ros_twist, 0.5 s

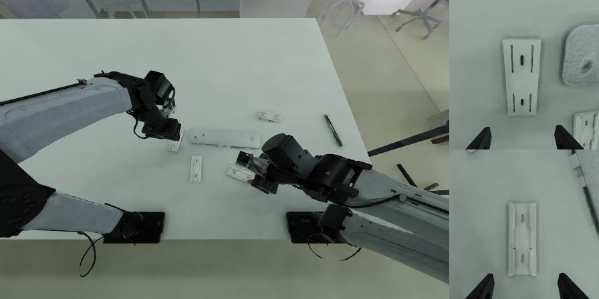R 158 -95 75, 17 43 -89, 93 -37 0, 62. L 297 211 70, 0 0 -100, -16 -99 0, 61. Camera 58 2 558, 36 0 -93, 0 -100 0

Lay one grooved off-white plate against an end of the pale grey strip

right_twist: {linear: {x: -0.018, y: -0.025, z: -0.054}, angular: {x: 0.00, y: 0.02, z: 0.02}}
right_gripper: {position: 0.060}
left_twist: {linear: {x: 0.001, y: -0.001, z: -0.057}, angular: {x: 0.00, y: 0.00, z: -0.01}}
left_gripper: {position: 0.061}
